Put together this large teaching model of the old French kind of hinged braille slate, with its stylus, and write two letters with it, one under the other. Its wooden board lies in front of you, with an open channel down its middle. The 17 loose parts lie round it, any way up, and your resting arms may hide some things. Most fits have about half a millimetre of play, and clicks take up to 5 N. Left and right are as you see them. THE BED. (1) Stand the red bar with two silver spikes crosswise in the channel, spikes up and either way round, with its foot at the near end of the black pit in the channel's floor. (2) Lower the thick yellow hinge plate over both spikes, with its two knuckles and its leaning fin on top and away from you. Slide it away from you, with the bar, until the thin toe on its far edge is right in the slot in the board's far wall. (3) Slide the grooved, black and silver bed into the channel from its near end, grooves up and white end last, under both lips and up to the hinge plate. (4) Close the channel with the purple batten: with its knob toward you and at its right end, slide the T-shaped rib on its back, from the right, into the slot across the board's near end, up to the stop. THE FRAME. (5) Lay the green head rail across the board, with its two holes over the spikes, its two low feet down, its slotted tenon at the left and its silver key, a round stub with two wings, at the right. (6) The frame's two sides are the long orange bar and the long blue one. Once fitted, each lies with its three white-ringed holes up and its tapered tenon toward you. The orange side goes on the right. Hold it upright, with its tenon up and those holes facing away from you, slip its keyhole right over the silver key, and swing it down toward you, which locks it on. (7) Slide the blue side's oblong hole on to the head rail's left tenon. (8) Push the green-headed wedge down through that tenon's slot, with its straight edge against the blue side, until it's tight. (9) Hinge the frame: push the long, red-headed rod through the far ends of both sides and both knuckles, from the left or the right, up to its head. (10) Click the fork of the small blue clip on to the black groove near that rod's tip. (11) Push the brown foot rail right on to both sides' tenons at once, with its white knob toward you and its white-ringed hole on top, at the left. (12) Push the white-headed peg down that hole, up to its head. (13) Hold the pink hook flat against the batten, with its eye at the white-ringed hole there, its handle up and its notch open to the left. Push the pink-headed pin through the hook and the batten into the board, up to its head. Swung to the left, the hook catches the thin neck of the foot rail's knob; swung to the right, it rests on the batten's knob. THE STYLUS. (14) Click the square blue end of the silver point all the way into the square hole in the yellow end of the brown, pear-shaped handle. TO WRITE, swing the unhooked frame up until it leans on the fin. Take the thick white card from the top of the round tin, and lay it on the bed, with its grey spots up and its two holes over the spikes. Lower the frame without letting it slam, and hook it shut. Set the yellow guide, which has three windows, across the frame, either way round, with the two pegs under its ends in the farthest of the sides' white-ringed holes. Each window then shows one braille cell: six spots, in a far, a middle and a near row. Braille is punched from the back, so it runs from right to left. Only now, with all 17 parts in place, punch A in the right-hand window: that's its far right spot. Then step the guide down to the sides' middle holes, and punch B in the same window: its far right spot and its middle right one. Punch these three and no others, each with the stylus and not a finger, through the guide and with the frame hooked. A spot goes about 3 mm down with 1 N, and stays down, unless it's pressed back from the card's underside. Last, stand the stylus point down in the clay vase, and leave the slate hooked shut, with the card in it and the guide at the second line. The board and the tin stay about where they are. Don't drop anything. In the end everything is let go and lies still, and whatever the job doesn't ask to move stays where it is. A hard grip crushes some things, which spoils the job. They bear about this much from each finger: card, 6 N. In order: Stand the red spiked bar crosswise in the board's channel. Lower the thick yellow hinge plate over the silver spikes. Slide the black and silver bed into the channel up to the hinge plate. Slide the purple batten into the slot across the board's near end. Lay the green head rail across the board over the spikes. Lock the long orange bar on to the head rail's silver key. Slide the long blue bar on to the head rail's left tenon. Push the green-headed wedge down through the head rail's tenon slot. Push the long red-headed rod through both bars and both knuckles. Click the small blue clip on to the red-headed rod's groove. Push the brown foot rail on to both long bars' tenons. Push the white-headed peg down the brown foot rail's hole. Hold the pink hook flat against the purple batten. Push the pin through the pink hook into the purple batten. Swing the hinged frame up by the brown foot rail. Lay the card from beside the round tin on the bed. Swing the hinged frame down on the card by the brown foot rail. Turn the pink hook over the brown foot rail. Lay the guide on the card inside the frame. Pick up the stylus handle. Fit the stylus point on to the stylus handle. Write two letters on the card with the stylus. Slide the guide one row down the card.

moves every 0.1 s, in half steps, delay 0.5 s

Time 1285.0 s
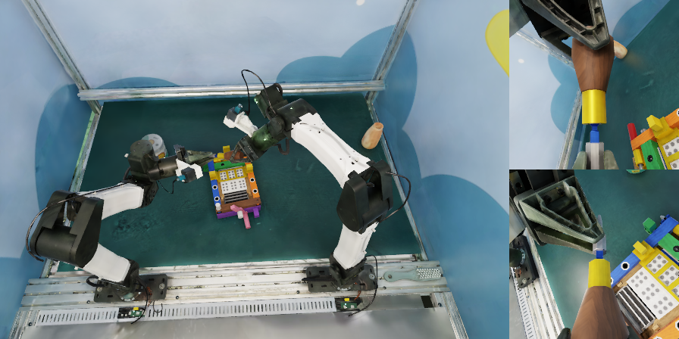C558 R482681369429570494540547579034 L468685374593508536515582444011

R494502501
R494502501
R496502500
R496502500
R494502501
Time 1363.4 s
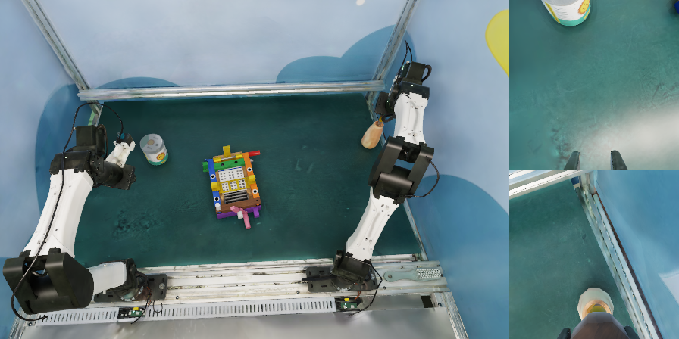C558 R610693429517581556595501470034 L409694361509591540598500479020

R491502493494498501490
R491502493494498501490
R491502493494498501490
R491502493494498501490
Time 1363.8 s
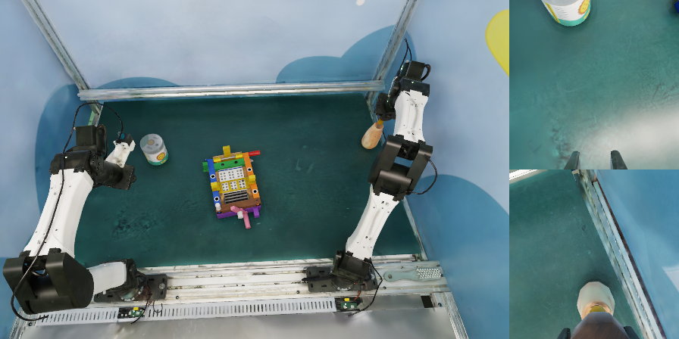C558 R610695428515585551595501470034 L409694361509591540598500479020

R493502495494498501490
R496500496
hold
R498504498
R498504500
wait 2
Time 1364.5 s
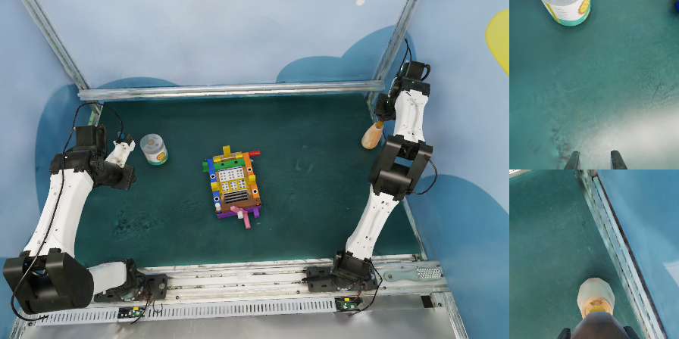C558 R610695427515585550595501470034 L409694361509591540598500479020

hold
hold
hold
hold
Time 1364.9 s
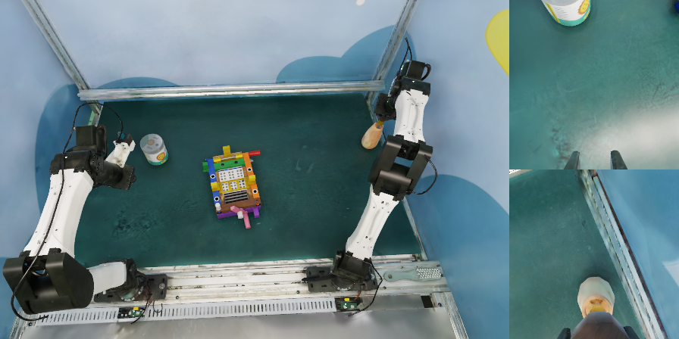C558 R610695427515586549595501470034 L409694361509591540598500479020

hold
hold
hold
R498500500
R498502500
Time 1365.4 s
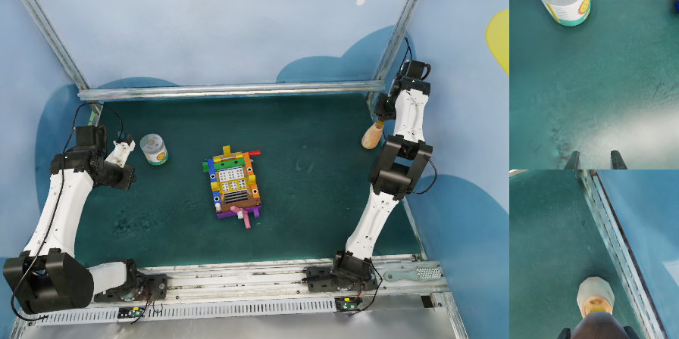C558 R610695427515586549595501469034 L409694361509591540598500479020

R498506500
R496508502
R496512500
R496516502
R498518500
R498520500
R498520500
R498518500
R498518502
R498518500
R498514500
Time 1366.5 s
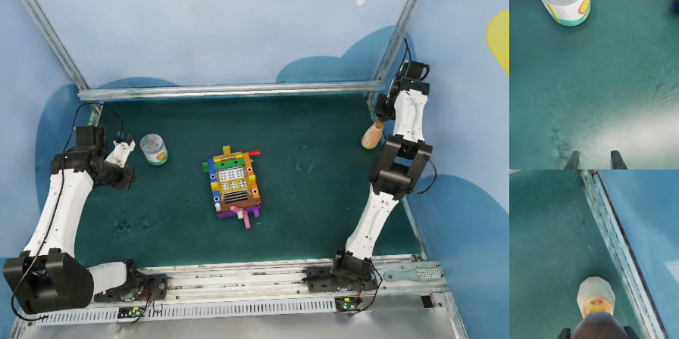C558 R610696427515586549595501470034 L409694361509591540598500479020

R498512500
R498508500
R498506500
R498506500
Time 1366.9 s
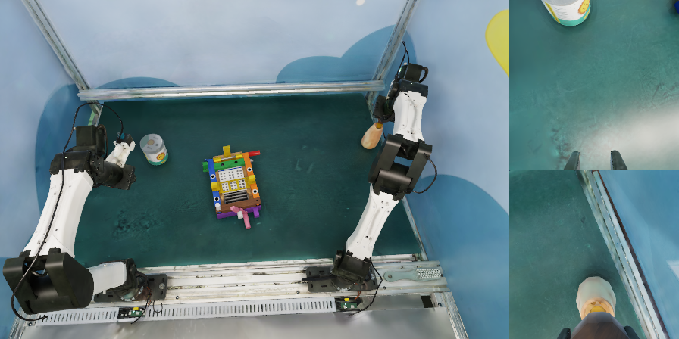C558 R610698427514586548595501470034 L409694361509591540598500479020

R498506498
R498506498
R498506498
R498506498
